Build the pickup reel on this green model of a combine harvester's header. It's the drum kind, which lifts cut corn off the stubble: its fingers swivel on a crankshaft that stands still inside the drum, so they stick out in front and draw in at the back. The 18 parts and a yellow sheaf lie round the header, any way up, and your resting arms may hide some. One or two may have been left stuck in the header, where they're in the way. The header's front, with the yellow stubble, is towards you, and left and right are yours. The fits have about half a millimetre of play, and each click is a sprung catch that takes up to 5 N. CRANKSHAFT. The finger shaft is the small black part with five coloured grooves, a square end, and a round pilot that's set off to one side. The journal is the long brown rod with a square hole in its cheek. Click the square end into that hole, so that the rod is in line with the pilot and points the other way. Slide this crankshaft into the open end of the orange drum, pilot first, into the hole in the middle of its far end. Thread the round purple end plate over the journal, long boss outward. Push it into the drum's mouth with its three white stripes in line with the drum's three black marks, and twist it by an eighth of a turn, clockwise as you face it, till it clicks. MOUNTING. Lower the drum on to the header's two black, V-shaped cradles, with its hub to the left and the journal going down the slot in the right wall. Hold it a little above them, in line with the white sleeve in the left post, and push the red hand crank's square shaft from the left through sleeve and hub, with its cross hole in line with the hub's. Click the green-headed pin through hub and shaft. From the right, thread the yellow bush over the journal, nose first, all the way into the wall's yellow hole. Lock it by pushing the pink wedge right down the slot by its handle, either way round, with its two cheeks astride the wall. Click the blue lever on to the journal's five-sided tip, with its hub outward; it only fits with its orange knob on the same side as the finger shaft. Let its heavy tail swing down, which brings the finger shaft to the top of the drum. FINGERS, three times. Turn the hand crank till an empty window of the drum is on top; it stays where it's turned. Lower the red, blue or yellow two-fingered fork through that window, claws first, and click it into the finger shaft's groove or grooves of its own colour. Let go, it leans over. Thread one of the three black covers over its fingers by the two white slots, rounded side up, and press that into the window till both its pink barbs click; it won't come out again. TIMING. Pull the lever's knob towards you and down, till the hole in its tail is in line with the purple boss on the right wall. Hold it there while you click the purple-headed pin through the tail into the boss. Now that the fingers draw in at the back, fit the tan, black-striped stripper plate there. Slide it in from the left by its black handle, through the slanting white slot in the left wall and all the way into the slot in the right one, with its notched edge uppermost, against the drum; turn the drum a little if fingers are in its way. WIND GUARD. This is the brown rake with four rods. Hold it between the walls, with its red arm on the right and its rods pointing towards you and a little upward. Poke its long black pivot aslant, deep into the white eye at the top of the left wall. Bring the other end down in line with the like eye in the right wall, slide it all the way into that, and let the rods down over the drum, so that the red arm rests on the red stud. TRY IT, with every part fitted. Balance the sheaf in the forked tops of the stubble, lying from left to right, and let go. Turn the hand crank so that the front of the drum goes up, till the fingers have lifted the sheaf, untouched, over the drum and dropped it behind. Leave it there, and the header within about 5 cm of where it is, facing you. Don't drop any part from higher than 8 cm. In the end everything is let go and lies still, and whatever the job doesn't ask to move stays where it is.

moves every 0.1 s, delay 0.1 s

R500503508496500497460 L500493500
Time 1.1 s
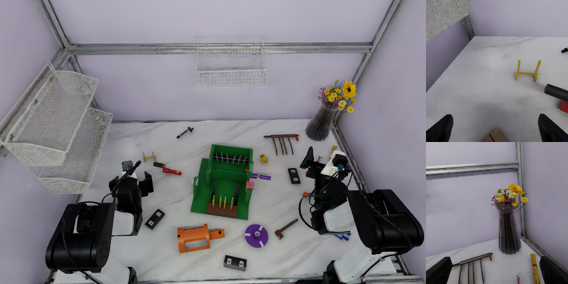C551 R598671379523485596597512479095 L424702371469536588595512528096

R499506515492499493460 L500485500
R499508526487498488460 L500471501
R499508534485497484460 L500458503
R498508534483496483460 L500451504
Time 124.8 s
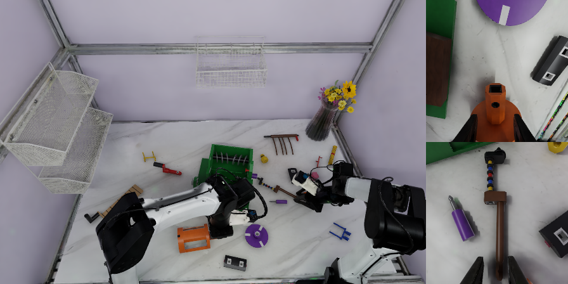C551 R579719358440574531549503587025 L506704319499600501515501401041

R495491506505498506500
R497492504504499504500
R498493504503499503500
R498494503502499503500
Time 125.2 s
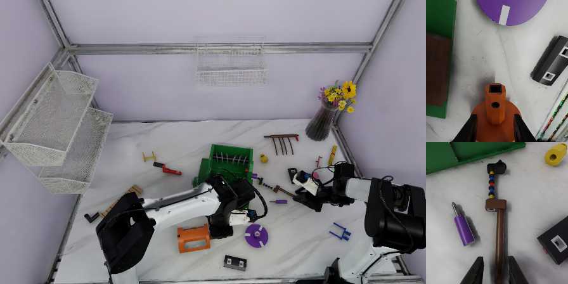C551 R578717359437571532548502588025 L506704319499600501515501401041

R499495503
R500496503
R500497503
R501498503
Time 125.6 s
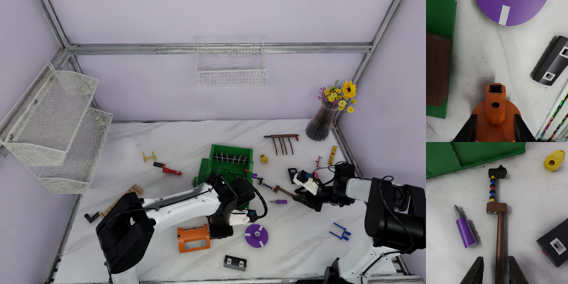C551 R577717359436569533547502588025 L506704319499600501515501401041

R501498503
R501498503
R501499502
hold
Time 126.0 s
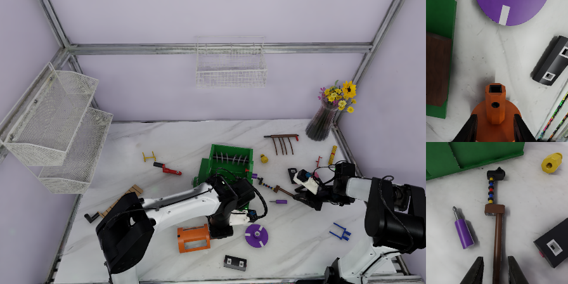C551 R577716360436569534547501588025 L506704319499600501515501401041

hold
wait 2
R497504502500504501500
R494508504499506502500
R494508503499506503500
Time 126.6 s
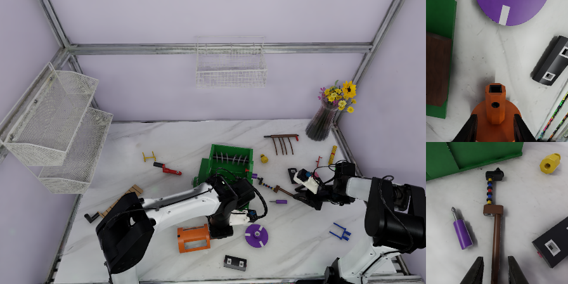C551 R578716361436568535549501587025 L506704319499600501515501401041

R493510502499505502500
R492509502499503501500
R491509502
R491509501
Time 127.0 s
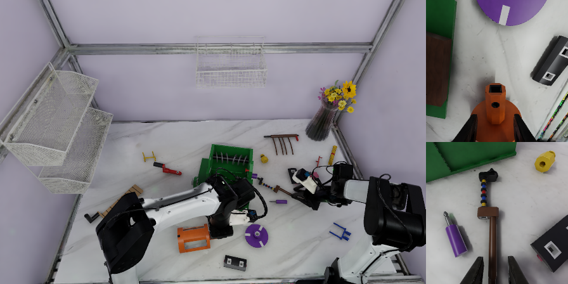C551 R576718362436567537552502586025 L506704319499600501515501401041

R492510501
R493510499
R494510499
R495509498
